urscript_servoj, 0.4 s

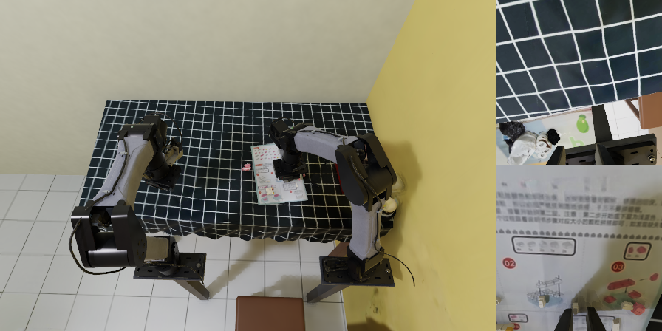R joints 32 114 78 -54 1 22, 303 -86 19, 0 -1 -100, 18 -98 0, 12. L joints 3 74 63 -78 1 18, 201 292 137, -1 0 -100, -25 -97 0, 25. Camera -174 30 879, 52 2 -85, 3 -100 -1
servoj([0.5670, 1.9899, 1.3641, -0.9386, 0.0147, 0.3784]) # right
rq_move(221) # right
servoj([0.0450, 1.2989, 1.0959, -1.3623, 0.0129, 0.3070]) # left
rq_move(184) # left

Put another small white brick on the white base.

servoj([0.5766, 1.9956, 1.3582, -0.9309, 0.0147, 0.3781]) # right
rq_move(219) # right
rq_move(182) # left
